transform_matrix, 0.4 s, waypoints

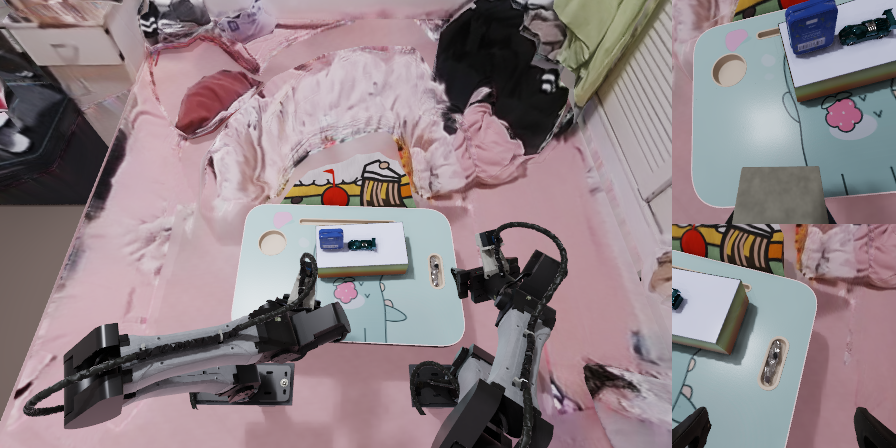R 235 -272 189, 71 20 -67, 26 -97 -1, 92. L 159 107 183, 67 2 -74, -15 -98 -16, 34. Camera -112 13 995, 49 2 -87, 1 -100 -2
right matrix: 0.652 0.261 0.712 0.235 0.167 -0.965 0.201 -0.272 0.740 -0.012 -0.673 0.189; gripper: 0.092
left matrix: 0.730 -0.148 0.667 0.159 -0.214 -0.977 0.017 0.107 0.649 -0.155 -0.745 0.183; gripper: 0.034

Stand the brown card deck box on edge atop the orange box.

right matrix: 0.640 0.254 0.726 0.236 0.159 -0.967 0.199 -0.272 0.752 -0.012 -0.659 0.193; gripper: 0.093
left matrix: 0.562 -0.035 0.826 0.189 -0.042 -0.999 -0.013 0.034 0.826 -0.027 -0.563 0.211; gripper: 0.029
